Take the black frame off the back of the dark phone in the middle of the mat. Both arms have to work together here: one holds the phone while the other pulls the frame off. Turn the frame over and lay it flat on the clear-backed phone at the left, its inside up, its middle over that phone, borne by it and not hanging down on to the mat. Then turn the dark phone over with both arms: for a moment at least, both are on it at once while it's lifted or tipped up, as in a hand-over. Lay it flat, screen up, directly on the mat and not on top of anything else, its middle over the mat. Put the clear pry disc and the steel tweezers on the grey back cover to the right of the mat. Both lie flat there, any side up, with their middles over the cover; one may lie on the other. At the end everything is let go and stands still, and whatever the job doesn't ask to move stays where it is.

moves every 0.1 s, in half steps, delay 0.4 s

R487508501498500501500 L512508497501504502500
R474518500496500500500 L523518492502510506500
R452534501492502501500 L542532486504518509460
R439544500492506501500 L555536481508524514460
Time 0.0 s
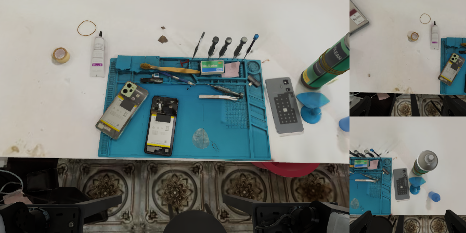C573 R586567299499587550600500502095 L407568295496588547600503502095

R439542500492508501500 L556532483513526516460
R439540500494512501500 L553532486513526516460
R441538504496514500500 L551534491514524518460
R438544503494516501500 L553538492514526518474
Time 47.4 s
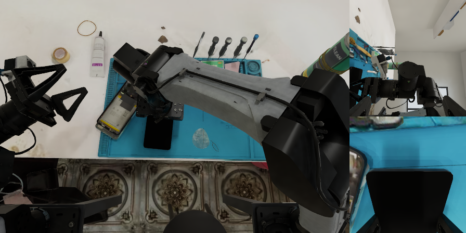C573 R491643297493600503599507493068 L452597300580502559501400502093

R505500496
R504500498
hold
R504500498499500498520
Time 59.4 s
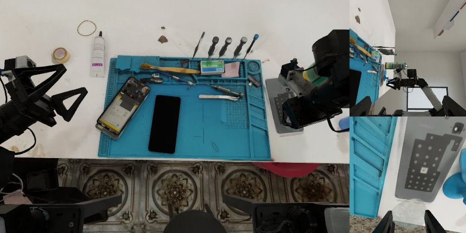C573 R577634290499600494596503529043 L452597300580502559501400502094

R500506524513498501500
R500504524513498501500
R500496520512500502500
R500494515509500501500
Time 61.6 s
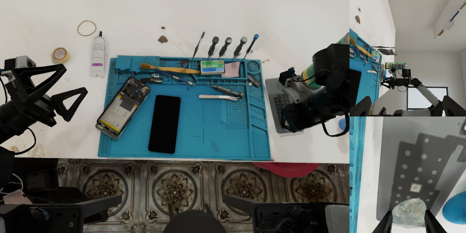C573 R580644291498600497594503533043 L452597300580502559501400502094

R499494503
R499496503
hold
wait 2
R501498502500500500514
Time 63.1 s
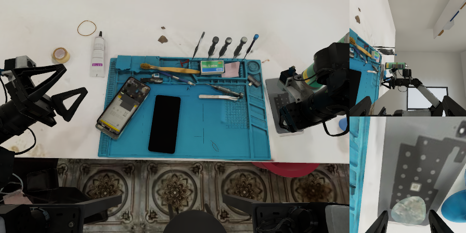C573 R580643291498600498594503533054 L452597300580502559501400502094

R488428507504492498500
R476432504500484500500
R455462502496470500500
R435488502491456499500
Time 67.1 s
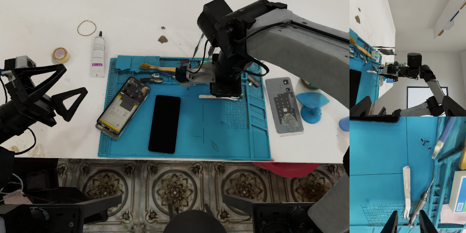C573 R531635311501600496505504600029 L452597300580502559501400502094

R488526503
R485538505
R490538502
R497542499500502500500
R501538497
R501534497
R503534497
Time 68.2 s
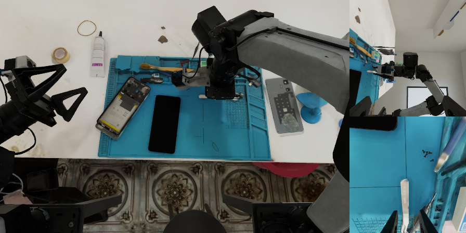C573 R528640312500600498503502600029 L452597300580502559501400502094

R508526488497502497500
R508522488
R505518491
R505516491
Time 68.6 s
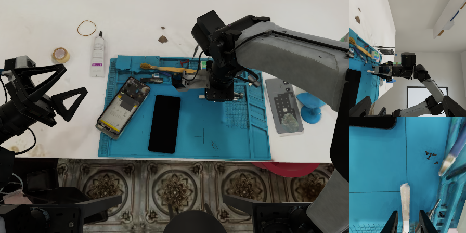C573 R528643312500600498503502600029 L452597300580502559501400502094

R505516491
R505516491
R507516491
R506512493
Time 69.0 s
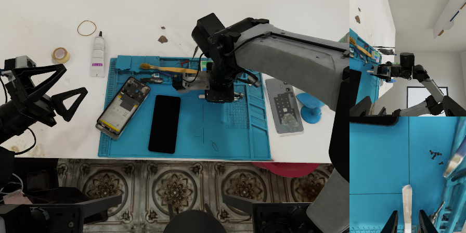C573 R529644311501600497503503600029 L452597300580502559501400502094

R504510494
R504510494497502499495
R504510494497502499495
R504510494497502499491
R505510496499502498491
R505510496499502498491
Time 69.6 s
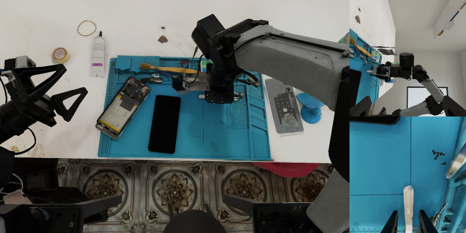C573 R529644311501600497503503600028 L452597300580502559501400502094

R505510496498502496491
R506510498498502496493
R506510498498502496494
R504510498497502499495
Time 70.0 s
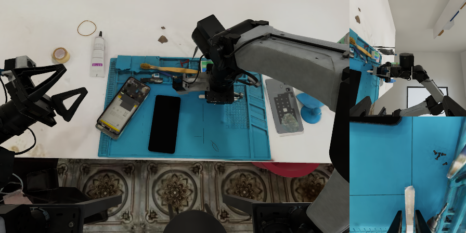C573 R529644310500600497503503600017 L452597300580502559501400502094

R504510498497502499495
R504510500497500499495
R504510500499500498506
R504510500
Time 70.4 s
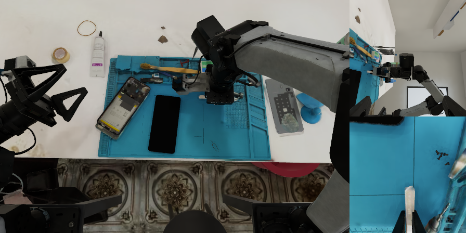C573 R529644310500600496503504600010 L452597300580502559501400502094

R504510500
R506510499
R506510498
R506510498
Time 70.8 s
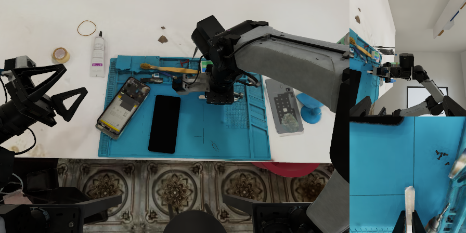C573 R529644310500600496503504600010 L452597300580502559501400502094

R506510498
R506510498
R506510498
R506510498
R506510498
R506510498
R506510498
R506498498
R506484498
R506452499499502498500
R509418501
R536402498499514498500
R555390502503526501500
R578402499506534504500
R592420502508538503500
R597442493505538502500
R564458492504526500500
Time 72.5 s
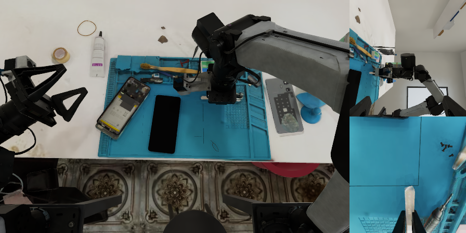C573 R531641308503600493505507600010 L452597300580502559501400502094

R558460499505530502500
R559458505508538503500
R559458510510548502500
R556460515510556502500
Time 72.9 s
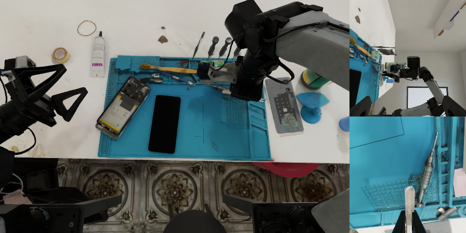C573 R545634307502600493525506597010 L452597300580502559501400502094

R545462518512556502500
R540464517512556502500
R541466519512558502500
R543464523512560502500
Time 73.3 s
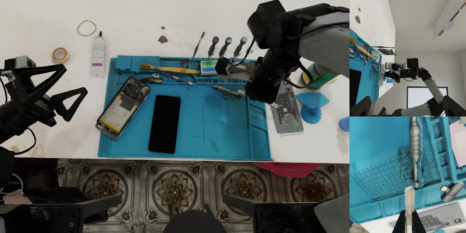C573 R554634307502600491543507590010 L452597300580502559501400502094

R543464523513560501500
R543466523513560501500
R543466523513560501500
R543468525513560501500
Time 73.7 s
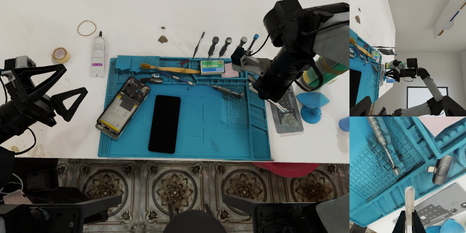C573 R560634307501600491566506575010 L452597300580502559501400502094

R543472525512560502500
R542476526512560502500
R531492530511558500500
R521506534511556500500
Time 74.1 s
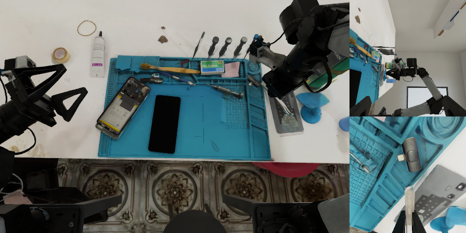C573 R567634309500600492585504553010 L452597300580502559501400502094

R511518535511542500500
R509520531511532500500
R507510527512522502500
R507504527512514502500
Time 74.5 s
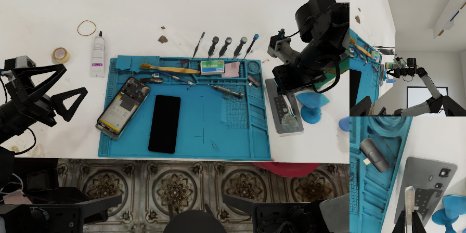C573 R572635310499600495596502527010 L452597300580502559501400502094

R509500527512508502500
R508500525512506502500
R507494521509504501500
R507494517507504501500
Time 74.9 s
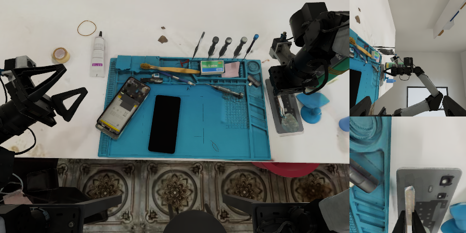C573 R572641312499600495599502513010 L452597300580502559501400502094

R506494515507504501500
R506492513505502502500
R507490510
R506492508503502501500
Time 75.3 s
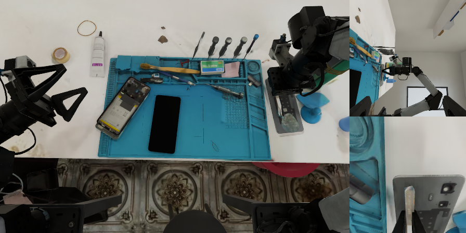C573 R572644313499600497599502511010 L452597300580502559501400502094

R506492508
R506492508
R506492508
R506492508
R506492508
R506492508
R504492509
R503492507
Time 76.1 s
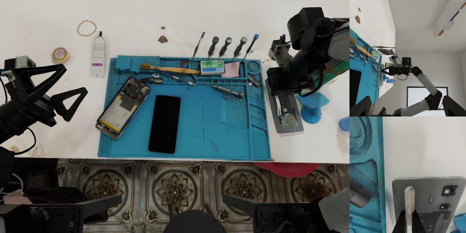C573 R572644313499600497599502510010 L452597300580502559501400502094

R503492507
R501492506
R501494506
R500494504
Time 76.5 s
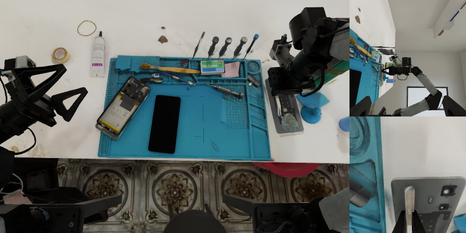C573 R573644313497600497600503509010 L452597300580502559501400502094

R499496503
hold
hold
hold
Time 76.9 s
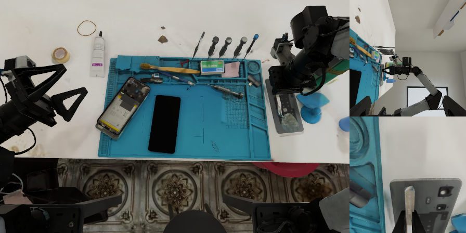C573 R573644314497600498600503509010 L452597300580502559501400502094

hold
hold
hold
hold
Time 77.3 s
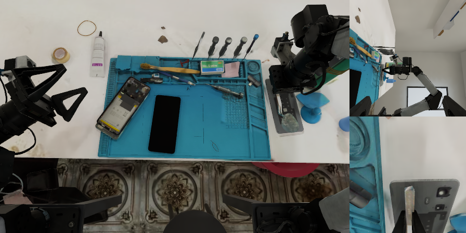C573 R573644314498600499600502509010 L452597300580502559501400502094

R500500500500500500514
R500500500500500500512
R500500500500500500507
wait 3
R501492502
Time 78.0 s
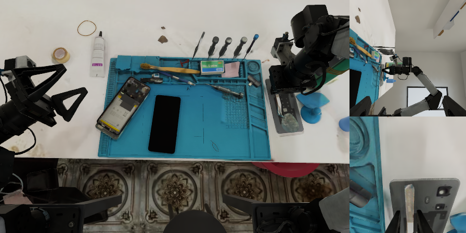C573 R573644314498600498600502509022 L452597300580502559501400502094

R500486504502500499500
R500460504504500500500
R501436502
R503400486
R503368471506500499500
R504366453
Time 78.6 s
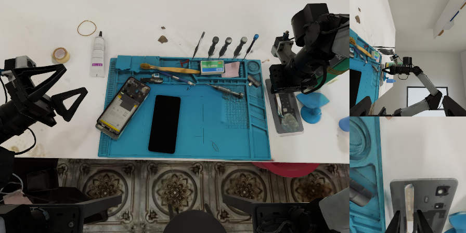C573 R573643314498600498600502509022 L452597300580502559501400502094

R503378442
R502422449496500500538
R502456460494500501538
R502482475494500501519
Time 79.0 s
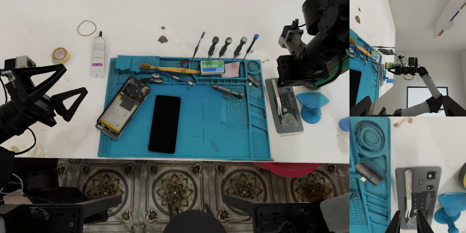C573 R573629314498600501600502509022 L452597300580502559501400502094

R502488484
R501488493
R501488497
R502488499
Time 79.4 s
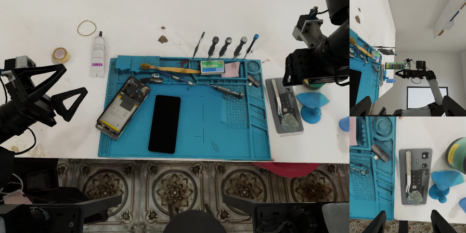C573 R573617308498600501600502509059 L452597300580502559501400502094

R503488501
R503488501
R503490501
R501492502
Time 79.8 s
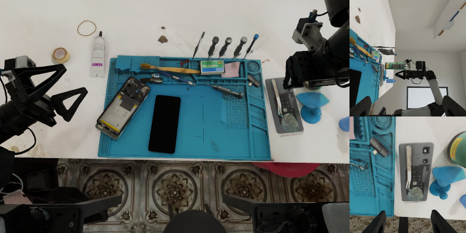C573 R573617307498600498600502509059 L452597300580502559501400502094

hold
hold
hold
hold
hold
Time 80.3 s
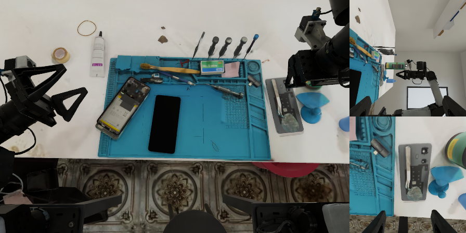C573 R574616307498600500600502509059 L452597300580502559501400502094

hold
hold
hold
hold
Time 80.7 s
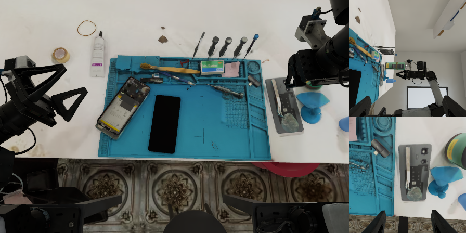C573 R574616307498600500600502509059 L452597300580502559501400502094

hold
hold
hold
hold
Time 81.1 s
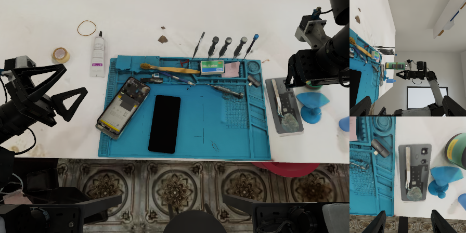C573 R574616307498600500600502509059 L452597300580502559501400502094

hold
hold
hold
hold
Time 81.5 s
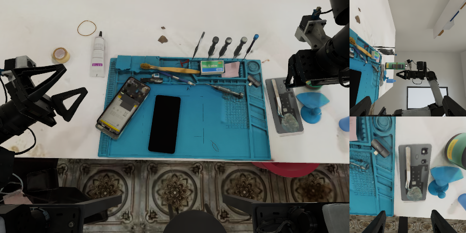C573 R574616307498600500600502509059 L452597300580502559501400502094

done
